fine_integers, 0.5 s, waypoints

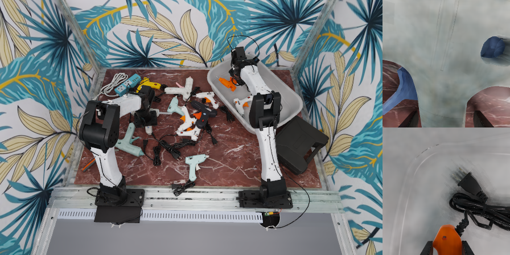R 620 -245 69, 52 -21 -83, -70 -66 -28, 28. L 351 227 15, 9 2 -100, 14 -99 0, 54. Camera -167 -9 928, 49 2 -87, 2 -100 -2
61964,-24525,6901,-26731,12768,-9125,2837,35110,22662,1484,-31211,-2221,-1415,5440

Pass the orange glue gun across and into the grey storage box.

60935,-24083,3344,-27335,12901,-8252,0,35110,22662,1483,-31213,-2178,-1415,5498
